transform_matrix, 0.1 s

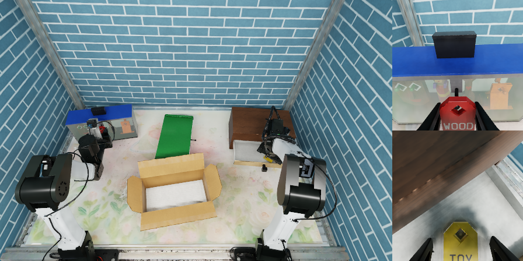R 407 -415 66, 38 -31 -87, -64 -77 0, 65. L 487 354 126, 97 17 -17, 17 -99 -1, 39. Camera -132 -48 875, 64 -2 -77, -1 -100 2
right matrix: 0.667 -0.640 0.380 0.407 -0.558 -0.768 -0.314 -0.415 0.493 -0.003 -0.870 0.066; gripper: 0.065
left matrix: 0.169 0.172 0.971 0.487 0.018 -0.985 0.171 0.354 0.985 -0.011 -0.169 0.126; gripper: 0.039

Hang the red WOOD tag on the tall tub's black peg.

right matrix: 0.669 -0.639 0.379 0.407 -0.557 -0.769 -0.313 -0.415 0.492 -0.002 -0.871 0.067; gripper: 0.066
left matrix: 0.169 0.172 0.970 0.494 0.020 -0.985 0.171 0.356 0.985 -0.009 -0.170 0.125; gripper: 0.000
